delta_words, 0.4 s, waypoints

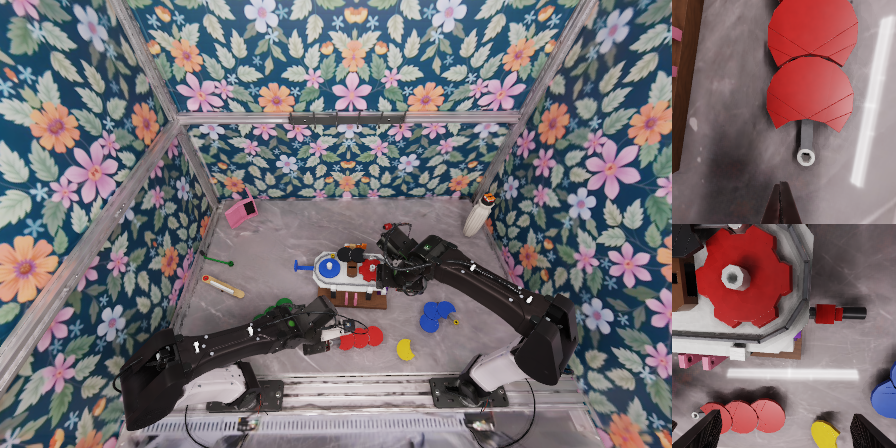R 165 725 368, -11 97 21, 99 13 -7, 80. L -33 827 259, 33 92 22, 14 19 -97, 0. Camera 883, 0 77 64, 100 0 0

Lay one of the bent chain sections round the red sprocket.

R right 50 down 22 near 56 tipnear 4 cw 35 tipright 6 open 1 L left 1 down 4 near 3 cw 1 tipleft 1
